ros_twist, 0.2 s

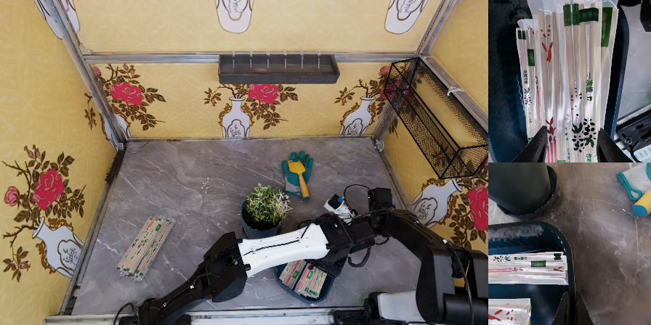R 264 -232 66, 31 61 -73, 79 -60 -16, 6. L 145 -170 95, 15 -10 -98, -57 -82 0, 48. Camera -137 62 882, 65 -2 -76, -3 -100 0

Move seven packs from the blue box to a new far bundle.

right_twist: {linear: {x: 0.000, y: 0.000, z: 0.000}, angular: {x: 0.00, y: 0.00, z: 0.00}}
right_gripper: {position: 0.000}
left_twist: {linear: {x: 0.000, y: 0.000, z: 0.000}, angular: {x: 0.01, y: 0.02, z: -0.04}}
left_gripper: {position: 0.022}
